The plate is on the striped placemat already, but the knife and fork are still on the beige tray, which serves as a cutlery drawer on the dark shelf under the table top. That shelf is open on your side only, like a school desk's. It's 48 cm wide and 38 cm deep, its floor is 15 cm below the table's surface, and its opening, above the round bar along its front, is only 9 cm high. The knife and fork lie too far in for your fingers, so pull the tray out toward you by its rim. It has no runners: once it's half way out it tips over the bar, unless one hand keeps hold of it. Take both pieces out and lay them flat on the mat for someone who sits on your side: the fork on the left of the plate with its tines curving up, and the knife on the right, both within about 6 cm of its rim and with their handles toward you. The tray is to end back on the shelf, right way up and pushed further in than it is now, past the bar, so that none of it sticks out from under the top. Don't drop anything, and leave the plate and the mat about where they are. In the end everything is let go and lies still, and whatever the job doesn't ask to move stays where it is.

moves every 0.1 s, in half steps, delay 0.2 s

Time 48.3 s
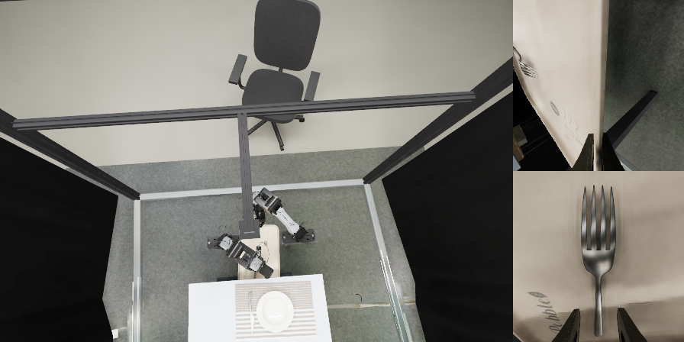C572 R496964245499600496599501487036 L504968307504572430498570572008

R490518500502502506500
R490520500
R492522498
R492520500502502504500
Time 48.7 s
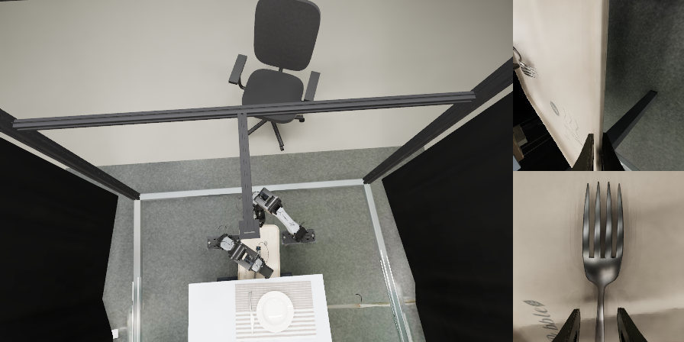C572 R495967246497600496599502487036 L504968307504572430498570572008

R492516500
R494510498
R496508498
R496508498
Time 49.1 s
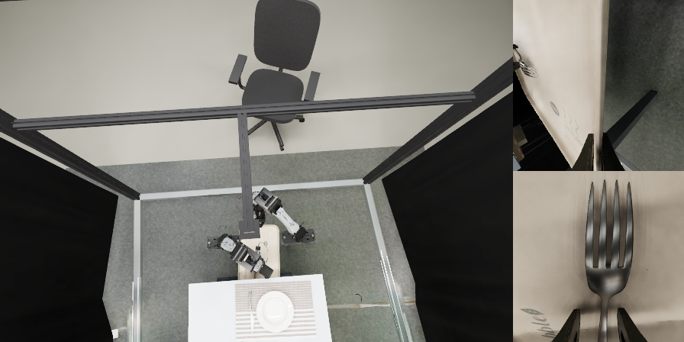C572 R495969246496600497599503487036 L504968307504572430498570572008

R496508498
R496508498
R496508498
R496506498
R498504498
R498504498
